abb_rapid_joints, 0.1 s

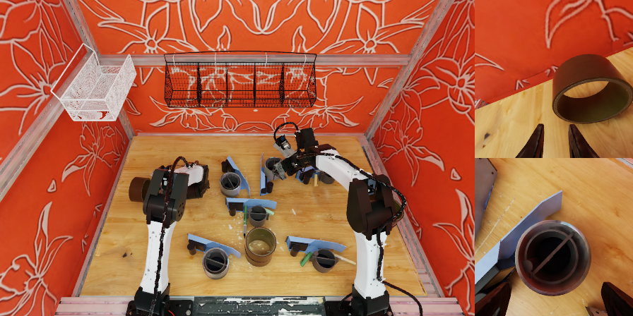R joints 15 124 100 -34 -15 -20, 507 -117 77, 41 39 -83, 64 -76 -4, 93. L joints -13 135 91 -86 -72 -109, 368 386 75, 1 97 -23, 92 -10 -38, 26. Camera -126 68 894, 64 0 -77, 0 -100 0
T_ROB_R: MoveAbsJ [15.3,124.1,99.5,-34.3,-15.1,-19.7], vmax, fine, tool0;
T_ROB_R: g_MoveTo 92.6;
T_ROB_L: MoveAbsJ [-13.1,135.4,90.7,-86.5,-72.3,-109.1], vmax, fine, tool0;
T_ROB_L: g_MoveTo 25.8;

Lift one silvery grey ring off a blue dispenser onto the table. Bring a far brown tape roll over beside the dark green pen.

T_ROB_R: MoveAbsJ [16.4,126.9,100.8,-32.3,-14.4,-18.7], vmax, fine, tool0;
T_ROB_L: MoveAbsJ [-10.2,133.0,86.8,-74.5,-74.1,-99.5], vmax, fine, tool0;
T_ROB_L: g_MoveTo 25.5;
